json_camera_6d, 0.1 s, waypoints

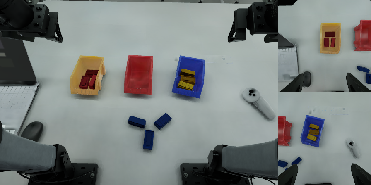R 282 -140 407, 3 13 99, 100 1 -3, 92. L -255 -149 434, 3 19 98, 100 4 -3, 77. Camera 567, 0 -58 -81
{"right": {"position": [0.282, -0.140, 0.407], "rotation": [0.019, -0.991, 0.131, 0.999, 0.015, -0.030], "gripper": 0.092}, "left": {"position": [-0.255, -0.149, 0.434], "rotation": [0.042, -0.980, 0.193, 0.999, 0.036, -0.035], "gripper": 0.077}}

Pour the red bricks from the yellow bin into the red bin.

{"right": {"position": [0.282, -0.140, 0.407], "rotation": [0.019, -0.991, 0.131, 0.999, 0.015, -0.030], "gripper": 0.092}, "left": {"position": [-0.239, -0.156, 0.480], "rotation": [0.021, -0.946, 0.324, 1.000, 0.017, -0.016], "gripper": 0.054}}
